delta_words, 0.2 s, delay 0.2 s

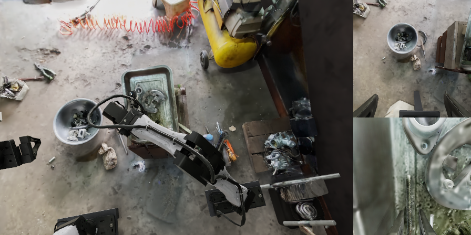R -165 786 268, -4 88 48, 99 -2 12, 19. L -427 514 92, -10 88 47, 98 1 18, 92. Camera 1156, 0 95 32, 100 0 0

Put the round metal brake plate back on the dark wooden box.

R left 3 up 42 away 7 cw 2 tipleft 3 open 1 L right 0 tipaway 0
